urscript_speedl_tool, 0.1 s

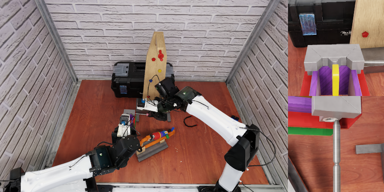R 39 664 422, -53 83 17, 6 -16 99, 11. L -67 651 354, 7 31 95, 100 1 -8, 42. Camera 887, 1 78 63, 100 -1 0

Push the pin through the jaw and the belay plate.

speedl(in_tool([0.016, 0.000, 0.010, 0.00, 0.00, 0.00]), a=5) # right
rq_move(255) # right
speedl(in_tool([0.000, 0.000, 0.000, 0.00, 0.00, 0.00]), a=5) # left
rq_move(255) # left
